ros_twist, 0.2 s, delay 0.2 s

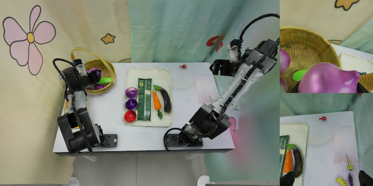R 251 -358 332, 61 7 -79, 0 -100 -9, 93. L 342 262 167, 85 -30 -44, -6 -87 49, 68. Camera -199 30 902, 49 -2 -87, -1 -100 2

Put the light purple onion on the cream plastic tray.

right_twist: {linear: {x: 0.000, y: 0.000, z: 0.000}, angular: {x: 0.00, y: 0.00, z: 0.00}}
right_gripper: {position: 0.093}
left_twist: {linear: {x: -0.110, y: -0.118, z: 0.019}, angular: {x: 0.48, y: 0.40, z: -0.31}}
left_gripper: {position: 0.061}
